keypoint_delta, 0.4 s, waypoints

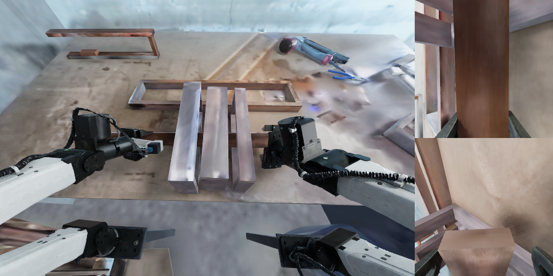R 196 466 257, -13 73 67, -2 67 -74, 94. L -215 464 274, 45 66 61, -2 69 -73, 46. Camera 550, -1 86 51, 100 1 0

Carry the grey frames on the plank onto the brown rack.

R498513519493493503495498507 L500500500501469533499531467
